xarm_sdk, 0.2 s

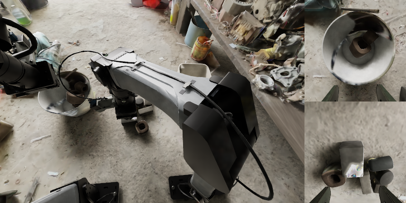R 275 50 109, 2 1 -100, 100 8 2, 66. L 322 287 227, 42 17 -89, 31 -95 -4, 53. Camera 60 -10 557, 48 -8 -87, -8 -100 4
right.set_servo_cartesian([275.4, 50.3, 108.7, 178.9, -0.6, 94.9])
right.set_gripper_position(607)
left.set_servo_cartesian([322.4, 286.7, 227.5, -177.7, -26.6, 17.2])
left.set_gripper_position(493)

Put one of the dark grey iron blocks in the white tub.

right.set_servo_cartesian([271.4, 52.1, 96.7, 180.0, 0.4, 96.3])
right.set_gripper_position(610)
left.set_servo_cartesian([321.5, 279.4, 198.9, -179.8, -22.4, 15.5])
left.set_gripper_position(494)
